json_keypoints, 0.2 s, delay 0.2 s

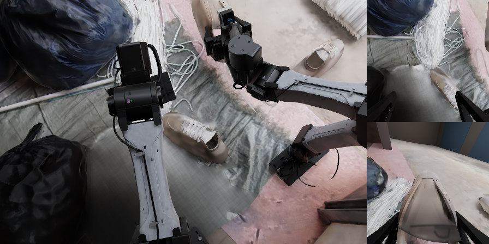R 416 -243 252, 89 -40 -21, -37 -91 15, 83. L 372 59 288, 43 -18 -88, -34 -94 3, 94. Camera 88 157 933, 24 -19 -95, -62 -78 0
{"right": {"points": [309.1, -194.7, 277.0, 435.6, -195.3, 244.3, 397.1, -289.8, 260.2]}, "left": {"points": [320.7, 81.2, 394.5, 352.8, 5.9, 289.9, 391.9, 113.0, 287.0]}}

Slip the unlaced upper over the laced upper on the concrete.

{"right": {"points": [297.5, -236.5, 283.1, 419.8, -261.1, 248.8, 368.1, -342.2, 258.9]}, "left": {"points": [307.5, 76.2, 390.2, 326.4, 4.6, 279.7, 384.1, 103.5, 285.0]}}
